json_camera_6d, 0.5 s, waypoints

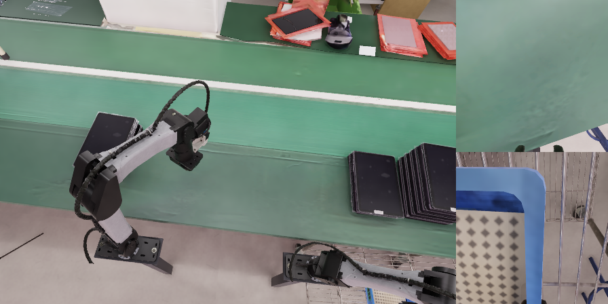R 577 556 883, -4 41 91, -11 90 -41, 7. L -138 49 886, -3 49 87, 83 50 -25, 20. Camera 931, 2 -49 -87
{"right": {"position": [0.577, 0.556, 0.883], "rotation": [0.993, 0.118, -0.012, -0.112, 0.903, -0.415], "gripper": 0.007}, "left": {"position": [-0.138, 0.049, 0.886], "rotation": [0.561, -0.712, 0.423, 0.828, 0.501, -0.254], "gripper": 0.020}}

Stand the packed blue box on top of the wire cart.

{"right": {"position": [0.583, 0.556, 0.880], "rotation": [0.995, 0.094, -0.023, -0.095, 0.914, -0.396], "gripper": 0.000}, "left": {"position": [-0.138, 0.049, 0.885], "rotation": [0.561, -0.712, 0.423, 0.828, 0.501, -0.254], "gripper": 0.020}}
